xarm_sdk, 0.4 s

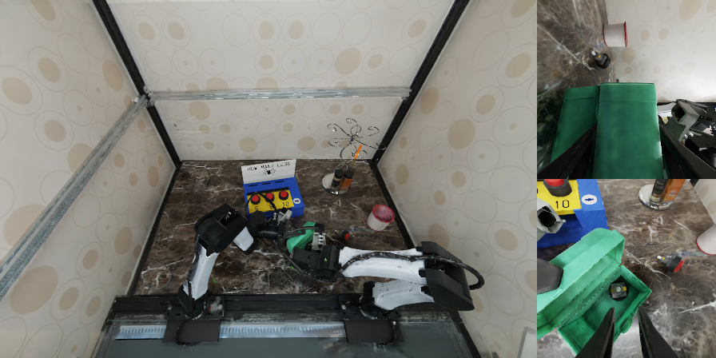R 182 -138 102, 67 -14 -73, -10 -99 9, 29. L 230 -80 105, -13 -99 -5, -6 -4 100, 76. Camera -135 40 883, 65 1 -76, 0 -100 -1
right.set_servo_cartesian([181.9, -138.5, 102.2, 172.8, -43.0, -0.9])
right.set_gripper_position(262)
left.set_servo_cartesian([229.8, -80.2, 105.3, 92.6, -2.9, -7.3])
left.set_gripper_position(694)

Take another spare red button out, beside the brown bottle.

right.set_servo_cartesian([189.6, -127.6, 113.3, 179.6, -47.0, -7.0])
right.set_gripper_position(259)
left.set_servo_cartesian([229.6, -80.2, 105.5, 92.6, -2.9, -7.4])
left.set_gripper_position(602)
